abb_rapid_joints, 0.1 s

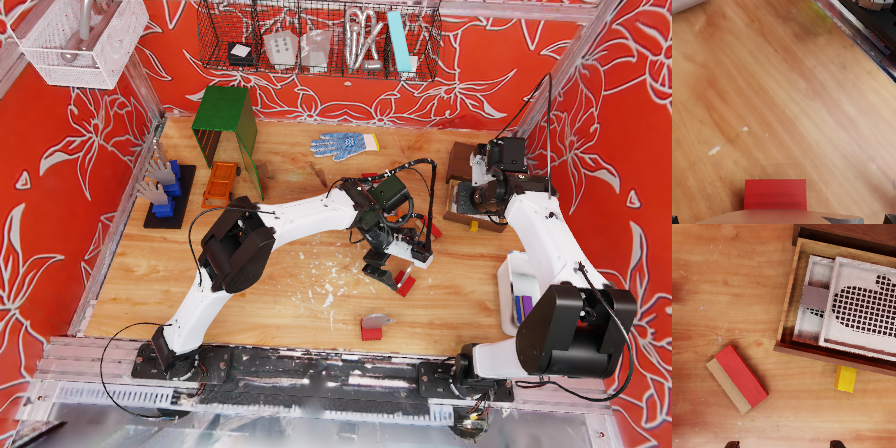R joints -1 84 68 -44 0 -1, 366 -307 169, 50 0 -87, 1 -100 1, 40. L joints -53 130 106 -46 42 64, 215 -167 97, -39 -60 -70, -83 56 -2, 90. Camera -118 -13 857, 50 1 -86, 6 -100 2
T_ROB_R: MoveAbsJ [-0.9,84.3,68.3,-44.2,-0.1,-0.8], vmax, fine, tool0;
T_ROB_R: g_MoveTo 39.7;
T_ROB_L: MoveAbsJ [-53.3,129.6,106.2,-46.4,42.3,63.6], vmax, fine, tool0;
T_ROB_L: g_MoveTo 90.2;

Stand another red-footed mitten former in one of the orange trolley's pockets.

T_ROB_R: g_MoveTo 39.8;
T_ROB_L: MoveAbsJ [-54.2,131.1,105.3,-45.4,42.6,62.8], vmax, fine, tool0;
T_ROB_L: g_MoveTo 91.4;
